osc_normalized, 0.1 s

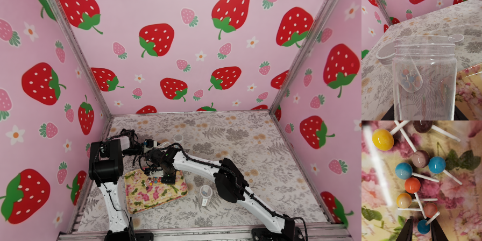R 265 146 21, 6 9 -99, 99 -9 5, 25. L 397 186 90, 12 -95 -28, -96 -3 -29, 54. Camera -104 77 866, 68 0 -74, -3 -100 -2

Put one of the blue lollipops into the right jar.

[0.000, 0.000, 0.000, 0.002, 0.006, -0.001, 0.60, 0.000, 0.000, 0.000, 0.000, 0.000, 0.000, 0.71]
